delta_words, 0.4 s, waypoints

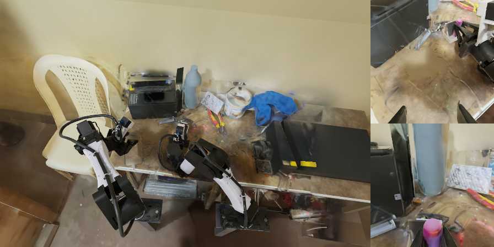R 9 905 541, 25 2 97, 97 -1 -25, 18. L -214 797 424, 53 62 57, 74 -2 -67, 52. Camera 970, 2 85 53, 100 -2 0

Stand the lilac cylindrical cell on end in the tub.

R left 8 down 7 away 3 tipaway 1 ccw 1 tipleft 1 close 5 L right 0 tipaway 0 close 1
